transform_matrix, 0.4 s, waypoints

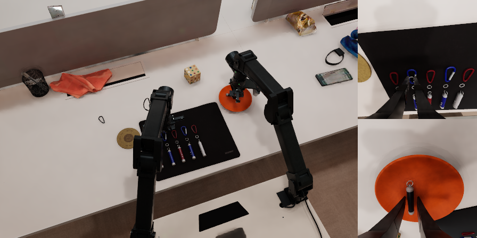R 497 -265 19, 2 0 -100, -90 43 -2, 20. L 414 98 35, 3 0 -100, -6 -100 -1, 12. Camera -238 265 1246, 49 -17 -86, -33 -94 0
right matrix: -0.426 -0.904 0.024 0.497 -0.905 0.426 0.004 -0.265 -0.014 -0.020 -1.000 0.019; gripper: 0.020
left matrix: 0.997 -0.062 0.033 0.414 -0.063 -0.998 0.004 0.098 0.033 -0.006 -0.999 0.035; gripper: 0.012

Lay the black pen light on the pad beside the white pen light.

right matrix: -0.426 -0.904 0.026 0.499 -0.904 0.427 -0.002 -0.263 -0.010 -0.025 -1.000 0.026; gripper: 0.000
left matrix: 0.992 -0.043 0.116 0.379 -0.043 -0.999 0.005 -0.006 0.116 -0.010 -0.993 0.040; gripper: 0.000
